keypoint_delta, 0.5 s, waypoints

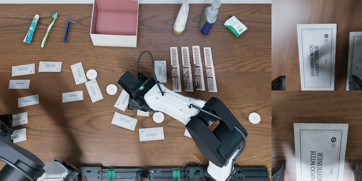R 39 876 245, 2 99 16, 100 -1 -9, 68. L -456 840 116, -15 99 -5, -22 1 98, 62. Camera 891, 1 95 32, 100 -1 0

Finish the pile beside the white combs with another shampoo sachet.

R500502500528501497473501503 L500500500499500504501500496
